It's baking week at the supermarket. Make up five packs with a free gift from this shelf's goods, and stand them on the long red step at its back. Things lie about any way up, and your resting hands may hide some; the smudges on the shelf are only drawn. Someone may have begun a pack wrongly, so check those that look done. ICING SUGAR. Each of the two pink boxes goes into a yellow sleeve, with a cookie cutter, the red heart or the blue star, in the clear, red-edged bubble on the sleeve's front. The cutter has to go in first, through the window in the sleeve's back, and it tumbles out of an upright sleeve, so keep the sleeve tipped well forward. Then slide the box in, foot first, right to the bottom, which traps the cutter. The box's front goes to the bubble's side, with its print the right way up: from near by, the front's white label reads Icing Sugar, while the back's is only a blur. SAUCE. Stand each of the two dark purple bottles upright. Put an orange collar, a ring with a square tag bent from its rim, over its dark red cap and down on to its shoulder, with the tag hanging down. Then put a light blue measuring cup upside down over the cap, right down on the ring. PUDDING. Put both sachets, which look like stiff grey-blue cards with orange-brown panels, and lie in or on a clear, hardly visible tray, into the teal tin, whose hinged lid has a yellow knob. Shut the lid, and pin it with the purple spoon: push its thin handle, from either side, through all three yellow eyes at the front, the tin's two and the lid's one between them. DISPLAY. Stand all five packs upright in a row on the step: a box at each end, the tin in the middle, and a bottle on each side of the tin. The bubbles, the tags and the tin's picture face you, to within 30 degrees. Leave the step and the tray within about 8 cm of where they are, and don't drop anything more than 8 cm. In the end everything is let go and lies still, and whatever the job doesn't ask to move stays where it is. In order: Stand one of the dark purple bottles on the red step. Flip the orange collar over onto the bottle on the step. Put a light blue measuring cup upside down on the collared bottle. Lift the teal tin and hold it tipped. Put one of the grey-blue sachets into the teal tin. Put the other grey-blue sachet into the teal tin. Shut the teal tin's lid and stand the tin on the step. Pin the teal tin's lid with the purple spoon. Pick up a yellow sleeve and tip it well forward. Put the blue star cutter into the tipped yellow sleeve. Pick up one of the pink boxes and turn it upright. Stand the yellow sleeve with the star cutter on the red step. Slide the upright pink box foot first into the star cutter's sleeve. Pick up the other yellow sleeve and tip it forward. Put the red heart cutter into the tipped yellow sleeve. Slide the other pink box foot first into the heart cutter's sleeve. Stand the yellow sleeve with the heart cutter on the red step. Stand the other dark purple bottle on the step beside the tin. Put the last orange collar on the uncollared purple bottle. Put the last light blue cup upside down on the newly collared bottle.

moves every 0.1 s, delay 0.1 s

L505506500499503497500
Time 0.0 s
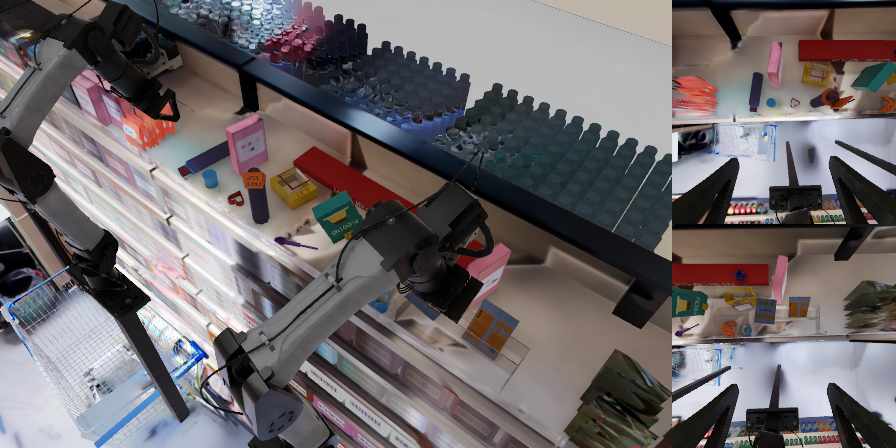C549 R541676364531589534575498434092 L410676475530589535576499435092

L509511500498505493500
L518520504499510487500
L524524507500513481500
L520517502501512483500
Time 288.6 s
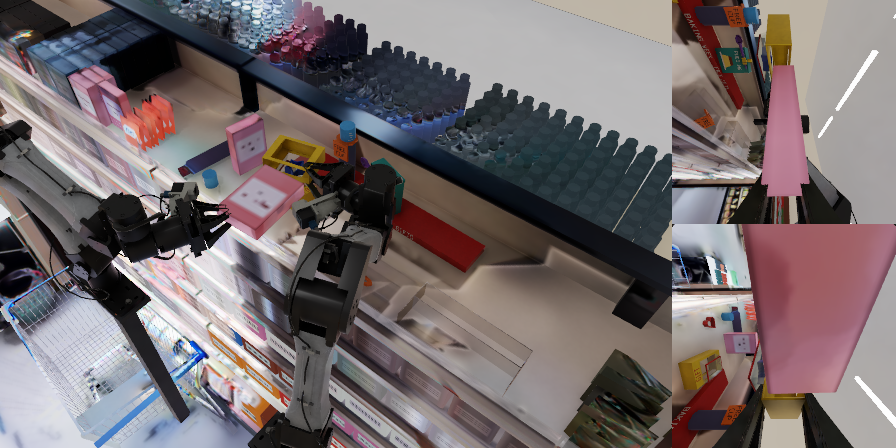C549 R484688442422499562500400499036 L455688412590500543501400500021

R498500498 L498500505499496500490
R500502499 L499501504
L499500502
hold
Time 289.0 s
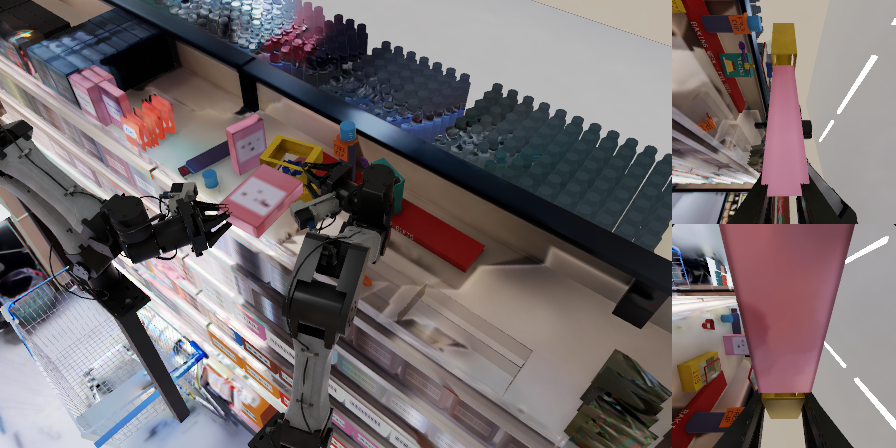C549 R484688441421499562500400499036 L455688413589501546500400501021

hold
hold
hold
L501500499
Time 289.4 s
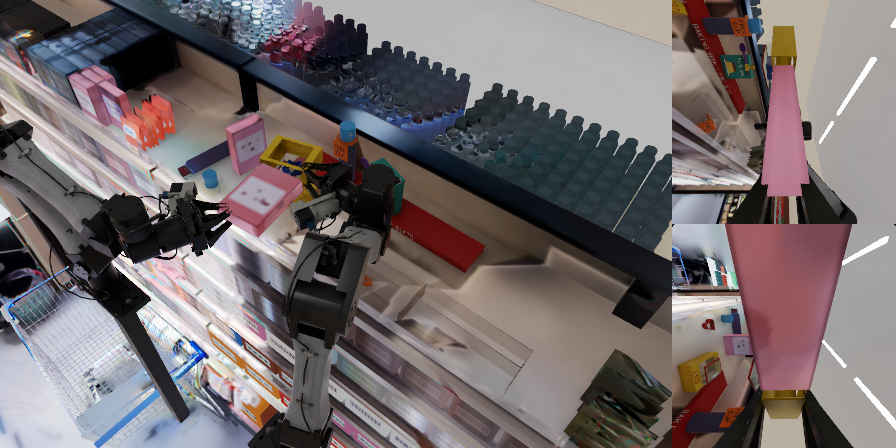C549 R484688441421499562501400499036 L455688414589501546500400501021

L501500500
L502500502
L504500505
L505500506
L506500505
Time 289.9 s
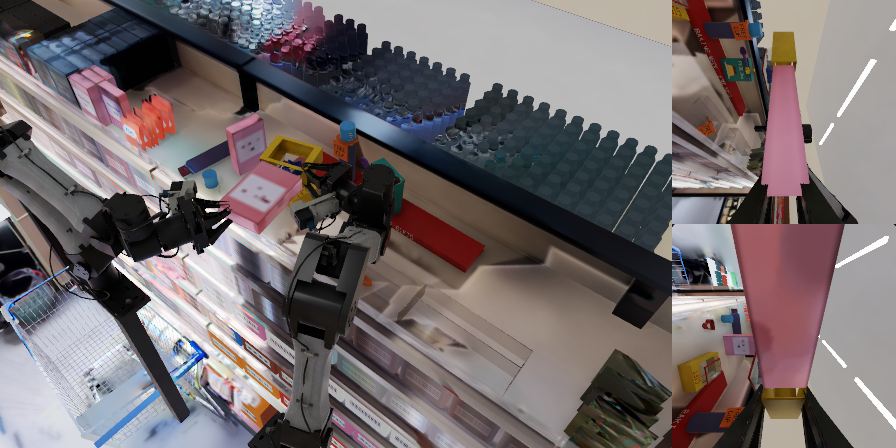C549 R484688441421499562501400499036 L455687416587501549500400501021

L507501504
L507501503500503499490
L505500501500503499490
L503499500500503499490
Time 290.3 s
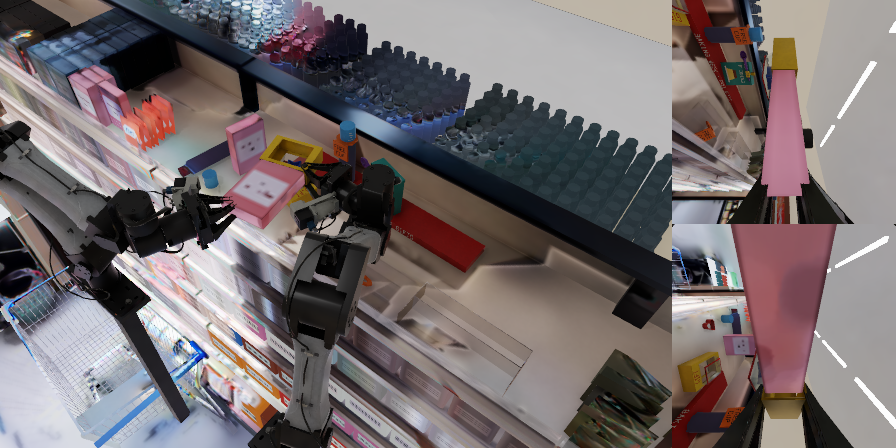C549 R484688441421499562501400499036 L457688418587501549500400501021

L499499500
L497499500
L495499500
L493501501
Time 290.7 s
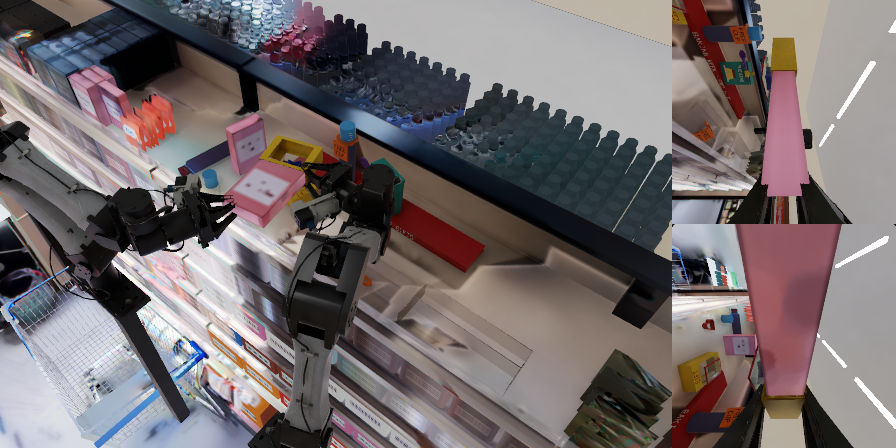C549 R484687441421499562500400499036 L456687419588501548500400501021

L494502502
R500502501 L494503503
R501503502 L496505504
R501503502 L497505505
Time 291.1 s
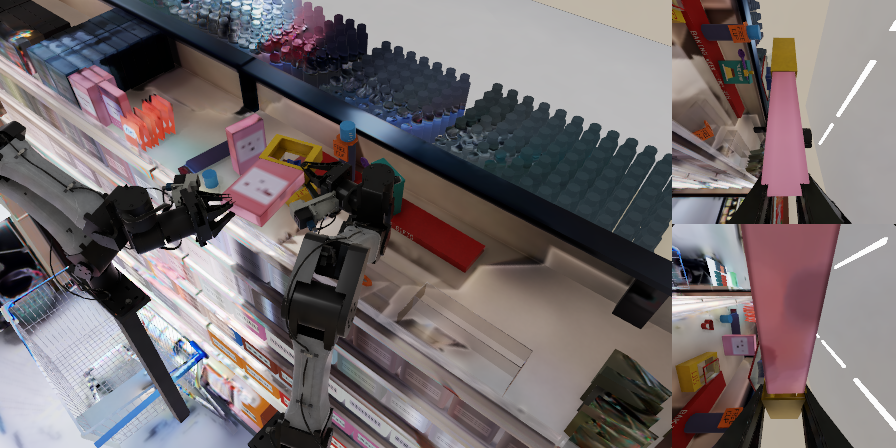C549 R484687441421499562500400499036 L456686419588501547500400501021

R501503502 L499505507
R501503502 L500505509
R500503501 L500505507
R500503501 L500505506
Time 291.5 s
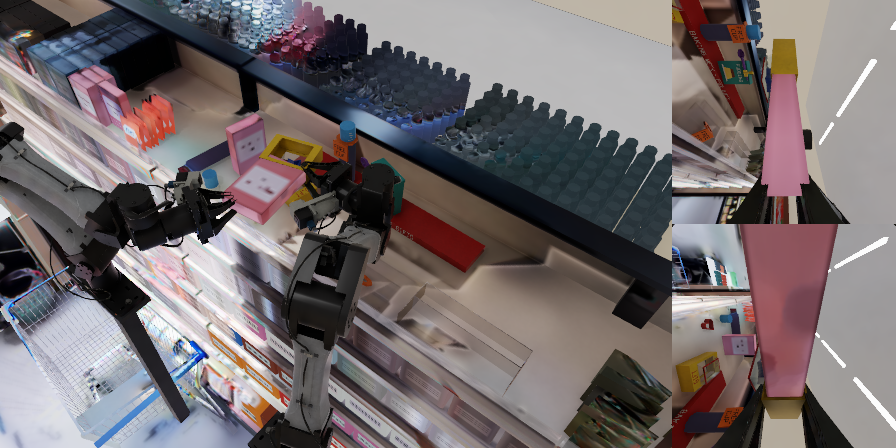C549 R484687441421499562500400499036 L457687421588501547500400501021

R500503501 L500505507
R500503501 L499505506
R500503501 L498505504
R500503501 L497505502
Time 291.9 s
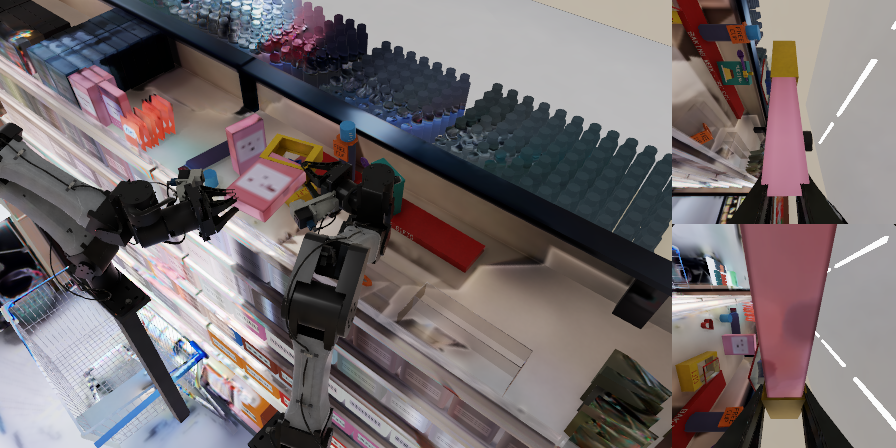C549 R484687441422499562501400499036 L457687422589501546500400501021

R500503501 L497505502
R500503501 L497505502
R500503501 L497505502
R500502501 L497504502
L498503501
L498501501
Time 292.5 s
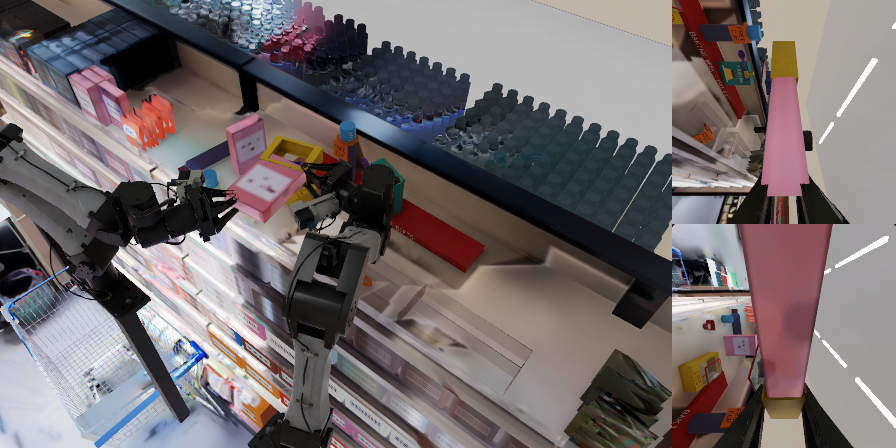C549 R484688441421499562501400500036 L457688422589501546500400501021

hold
hold
hold
hold
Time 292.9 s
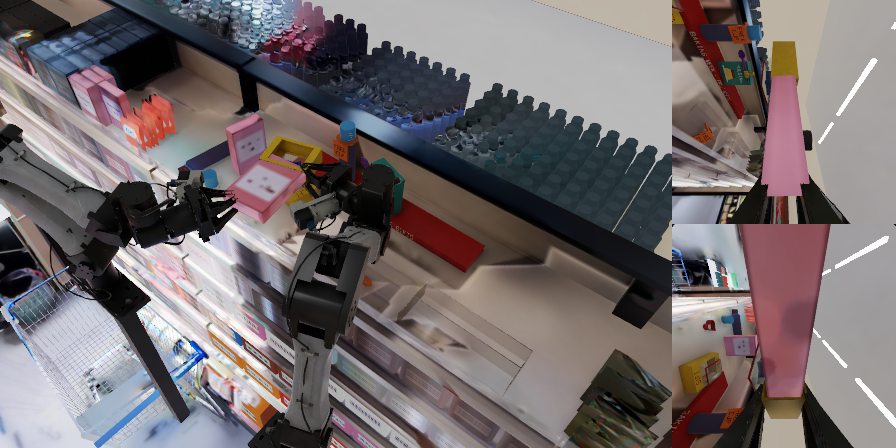C549 R484688441421499561501400500036 L457688422589500546500400501021

hold
L500501500
L500501500500498500490
L503502500500494501490
L507502501500490502490
L510501502500487502490
R500497499 L512499502500485502490
R500496499 L513498504500487501490
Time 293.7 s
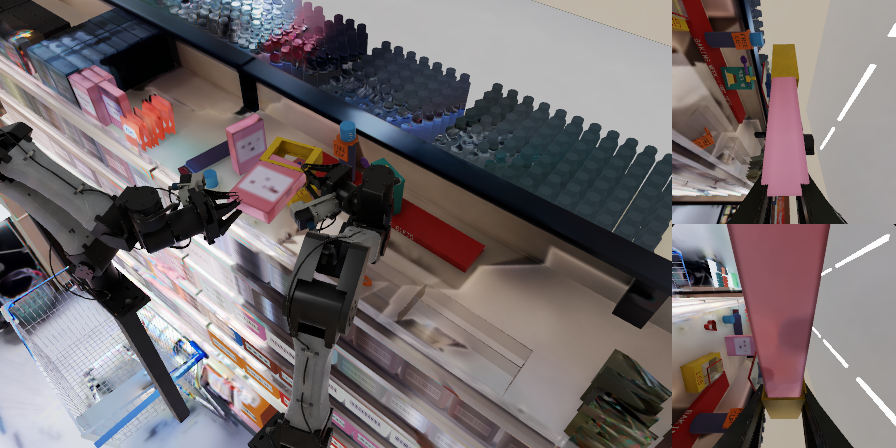C549 R484689441421500562501400501036 L460689423584501555501400501021

R500496499 L514497506500489501490
R500496499 L514497512500493501490
R500496499 L514497514500497500490
R500496499 L514498515
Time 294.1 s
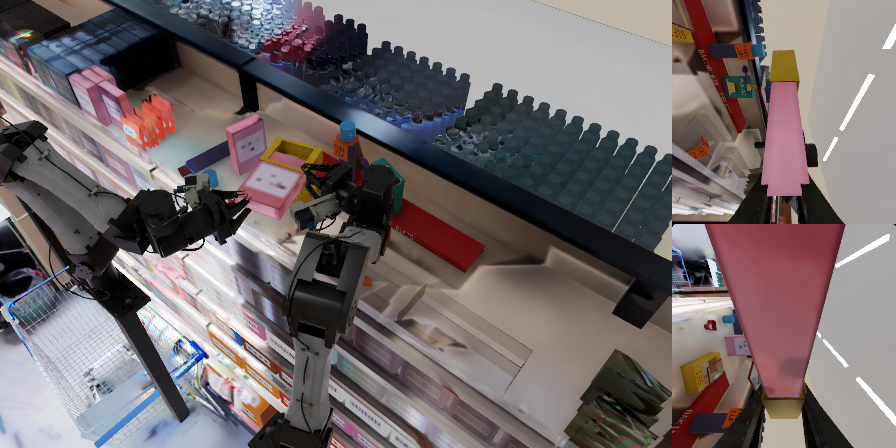C549 R484689441421500562501400501036 L463689426580501560501400501021

R500496499 L512498513
R500496499 L511497511
R500496499 L510497509
R500497499 L509497509
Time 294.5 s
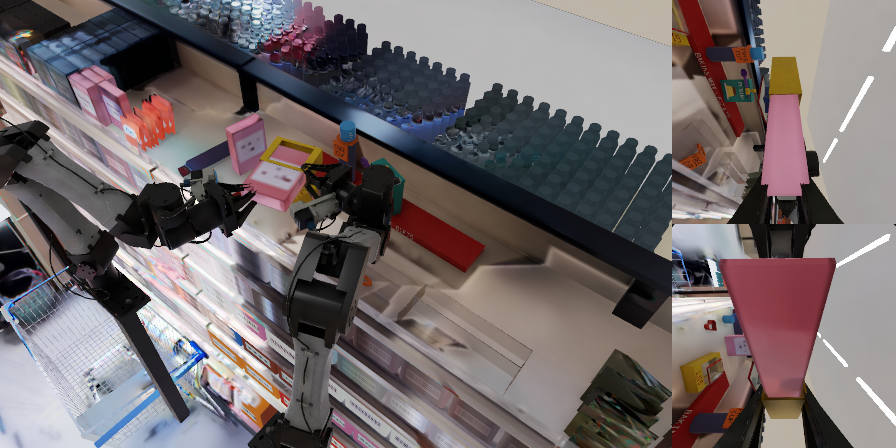C549 R484689441421500562501400501036 L465689430580501560501400501021

R500497499 L509497508
R499497499 L508497506
R499497499 L508498506500498500490
R500497499 L507498506
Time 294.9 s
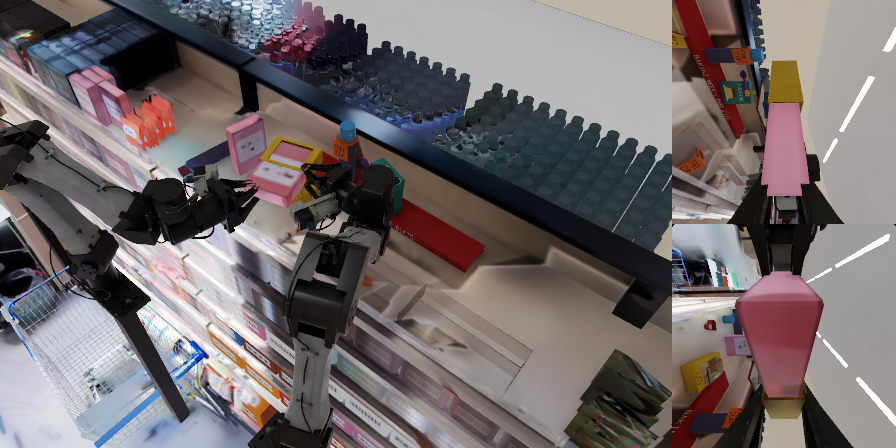C549 R484689441421500562501400500036 L465689431580501560501400501021

R500497499 L507497505
R500497499 L506497504
R499497499 L505497503
R499497499 L505497502
